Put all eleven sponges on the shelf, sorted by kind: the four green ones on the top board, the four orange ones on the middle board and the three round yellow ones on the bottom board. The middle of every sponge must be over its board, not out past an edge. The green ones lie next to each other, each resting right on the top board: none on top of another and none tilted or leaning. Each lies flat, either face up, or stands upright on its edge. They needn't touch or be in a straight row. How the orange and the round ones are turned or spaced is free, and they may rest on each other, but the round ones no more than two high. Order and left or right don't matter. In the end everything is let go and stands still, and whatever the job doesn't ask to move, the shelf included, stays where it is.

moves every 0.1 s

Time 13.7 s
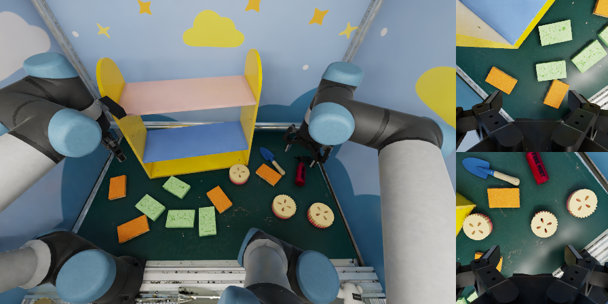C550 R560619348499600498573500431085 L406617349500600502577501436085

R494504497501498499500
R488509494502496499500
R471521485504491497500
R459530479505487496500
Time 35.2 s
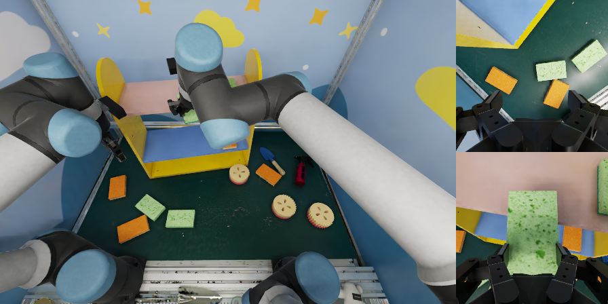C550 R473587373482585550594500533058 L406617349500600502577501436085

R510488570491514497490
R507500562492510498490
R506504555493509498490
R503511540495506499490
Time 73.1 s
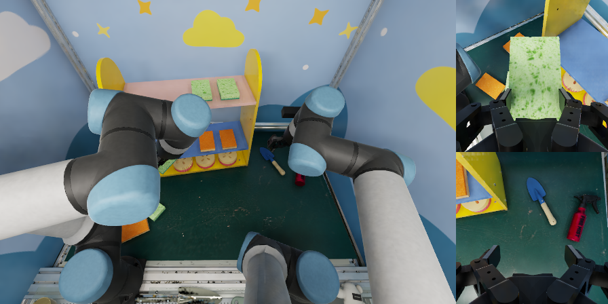C550 R552626362500595531600500500085 L446609343453584528552500586057

L483432540500523501490
L479441548499526499490
L477448552499527498490
L476463558497529497490
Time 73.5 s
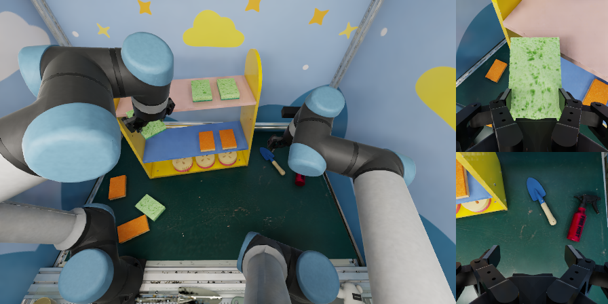C550 R552626362500595531600500500085 L439589360465585541577500564057

L476473558496529496490
L476487556495527496490
L477493552495525497490
L481501546495521498490
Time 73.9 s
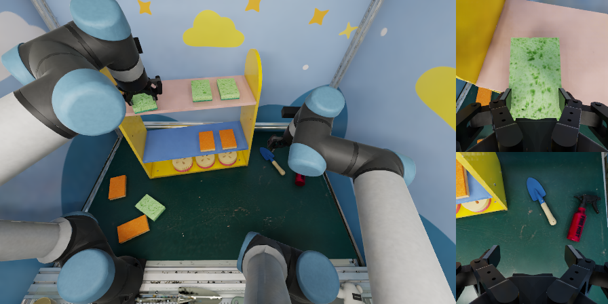C550 R552626362500595531600500500085 L431584380483588544594500535057

L483505541495519499490
L487511531496514499490
L490514524497510499490
L495513514499505499490
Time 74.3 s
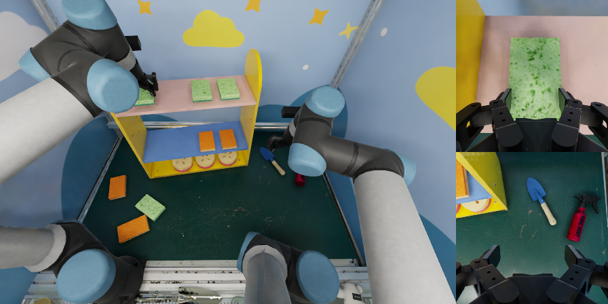C550 R552626362500595531600500500085 L426588391492591542598500519058

L497511508
L499506502500501500528
L499504501500500500528
L500502500500500500528
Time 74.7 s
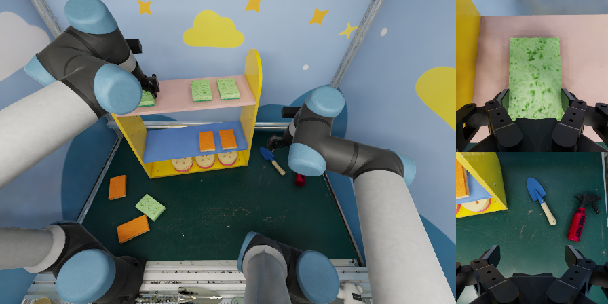C550 R552626362500595531600500500085 L426590392493591542598500517071

L500501501500500500520
L500500500500500500508
hold
hold
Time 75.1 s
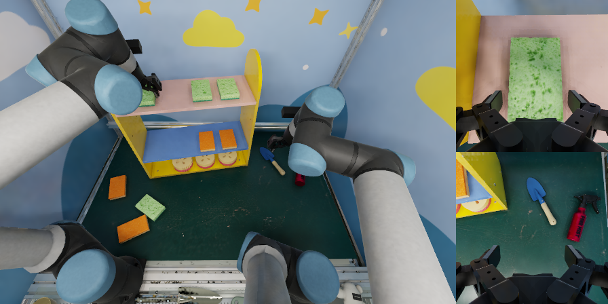C550 R552626362500595531600500500085 L426591392493591542598500518085

hold
hold
L502496493
L503492487499500500500
L510493466493499499500
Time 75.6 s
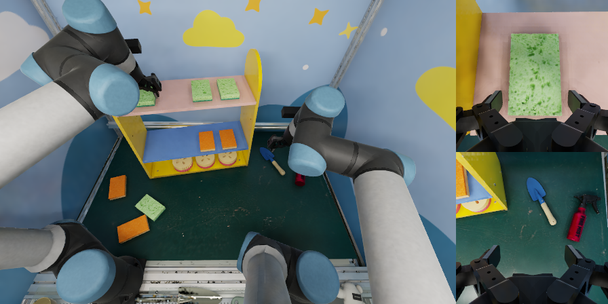C550 R552626362500595531600500500085 L427589389493591540598500518085

L516496451487497498500
L520509435481496496500
L519520432477495495500
L509534432475497494500
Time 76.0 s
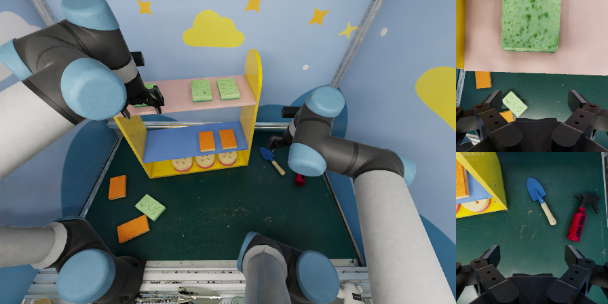C550 R552626362500595531600500500085 L433594366496598517597501522085

L501541435474498493500
L487550442477500494500
L480554448479500495500
L468557460485501497500
